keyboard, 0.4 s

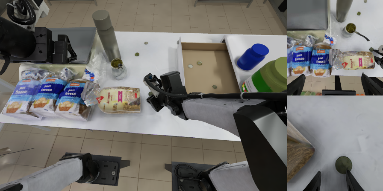R 21 549 261, -46 77 44, 74 6 67, 39. L -240 253 244, 3 88 47, 100 -1 -6, 92. Camera 566, -3 90 44, 100 3 0

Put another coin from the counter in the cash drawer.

R> a11 r45 w41 e1 x1
